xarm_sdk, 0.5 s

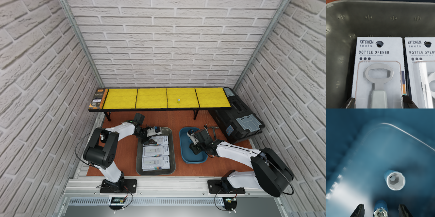R 240 -148 31, 41 26 -87, 55 -83 1, 42. L 273 112 58, 2 -66 -75, -100 -5 2, 49. Camera -124 61 886, 63 -1 -78, 0 -100 1
right.set_servo_cartesian([240.3, -147.9, 30.9, 179.5, -29.0, 33.7])
right.set_gripper_position(406)
left.set_servo_cartesian([272.9, 111.9, 57.8, 178.1, -41.2, -85.7])
left.set_gripper_position(474)

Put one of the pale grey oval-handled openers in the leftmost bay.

right.set_servo_cartesian([240.7, -148.2, 83.0, 179.5, -29.0, 33.7])
right.set_gripper_position(411)
left.set_servo_cartesian([277.6, 112.8, 107.9, 178.6, -41.5, -85.4])
left.set_gripper_position(447)
